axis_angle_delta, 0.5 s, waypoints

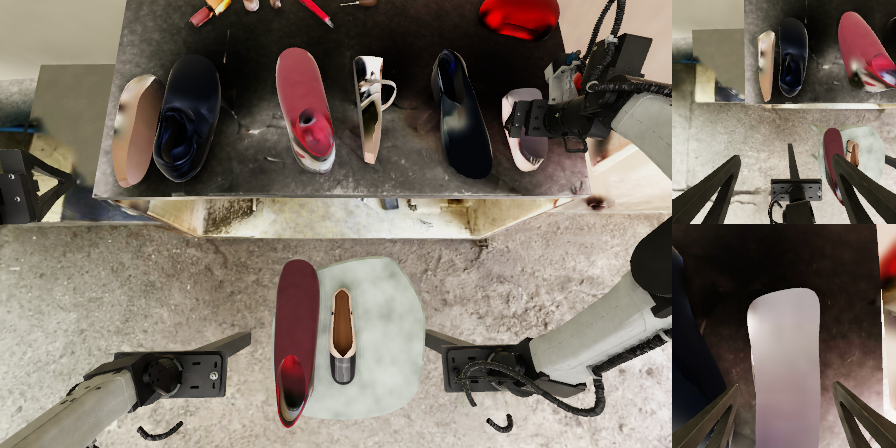R 483 -425 56, 41 -7 -91, -9 -100 4, 94. L 267 351 314, 45 0 -89, -1 -100 0, 94. Camera 135 2 638, 23 -1 -97, -2 -100 1

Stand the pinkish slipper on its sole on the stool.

right position: -0.6 0.0 -2.4; rotation: 0.29 0.93 0.23 2.1; gripper: 3.8
left position: 0.0 0.0 0.0; rotation: 0.22 -0.98 0.00 0.1; gripper: 9.4
